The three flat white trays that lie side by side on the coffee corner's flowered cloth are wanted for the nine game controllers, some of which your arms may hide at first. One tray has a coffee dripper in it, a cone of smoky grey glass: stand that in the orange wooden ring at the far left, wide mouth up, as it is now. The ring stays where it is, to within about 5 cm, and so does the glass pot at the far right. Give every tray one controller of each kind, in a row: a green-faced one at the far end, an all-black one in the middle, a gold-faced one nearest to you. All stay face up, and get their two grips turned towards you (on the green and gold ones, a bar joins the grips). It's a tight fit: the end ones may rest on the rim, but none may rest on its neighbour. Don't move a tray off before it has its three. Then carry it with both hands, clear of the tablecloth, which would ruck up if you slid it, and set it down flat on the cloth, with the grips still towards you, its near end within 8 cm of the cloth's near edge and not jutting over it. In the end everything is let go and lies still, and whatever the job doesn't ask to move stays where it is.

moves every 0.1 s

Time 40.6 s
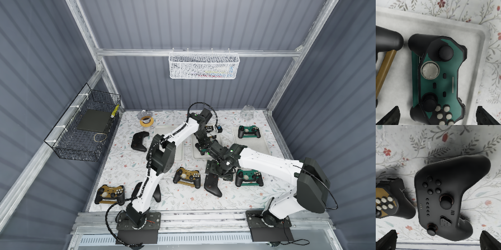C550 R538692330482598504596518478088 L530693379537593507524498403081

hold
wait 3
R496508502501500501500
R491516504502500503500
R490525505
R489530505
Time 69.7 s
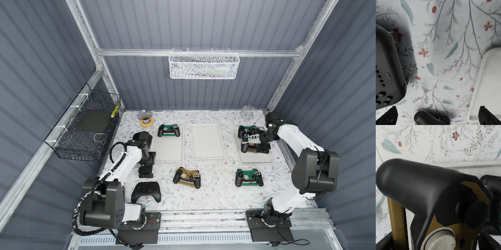C550 R598687373485596523503477597084 L453693338505600507497493600088

R522512473500494501490 L487504449493498506505
R512515477500494501490 L488505454493498505500
R508514483500494501490 L489505460493498505500
R505508488502495501490 L490505466493498505500
R503507489501497502490 L491505471494498505500
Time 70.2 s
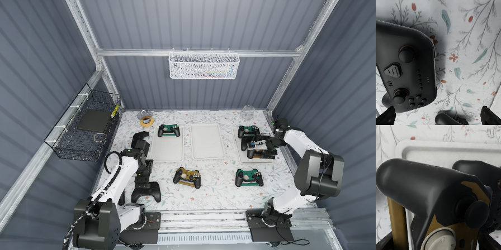C550 R605692368484596521499478598084 L451693327503600505497495600091

R499508488 L491505474495498505500
R496509487 L492505477496498504500
R496509487498499502490 L492506478496498504500
R497509487 L492506479496498504500
R497509488498500502490 L492506479496498504500
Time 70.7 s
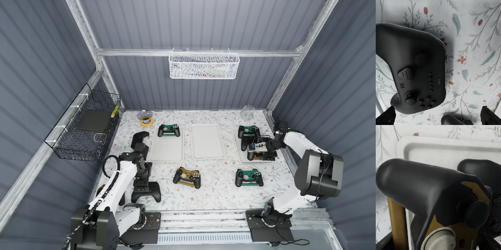C550 R605695367484596522497478597084 L451693324502600505497495600091

R497510487497500502490 L492505480496498504500
R497508487497500502490 L493505482495498504500
R497506488497500502490 L493506484495499504500
R497505488497500502490 L494506485495499504500
R496505488497500502490 L494506485495499503500
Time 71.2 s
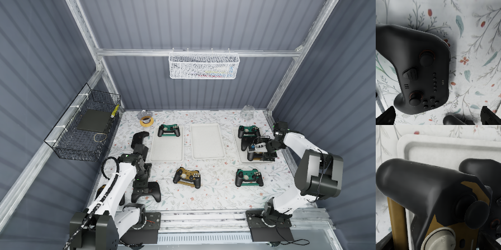C550 R605696366484596522497477597084 L450693322501600505497495600091

R496505488497500502490 L494506485495499503500
R496505488497500502490 L495504488496499503500
R497504489497500502490 L496502493498499502500
R498500493 L498501497
R499498496 L499501498
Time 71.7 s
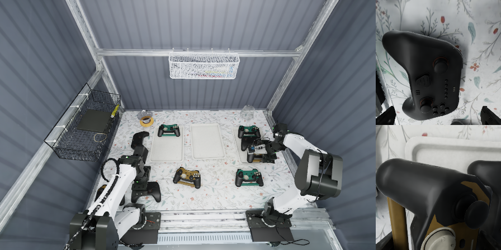C550 R605698364482597519497480598084 L449694319499600501496498600091

R498498497
R499498497
R499499498
hold
hold
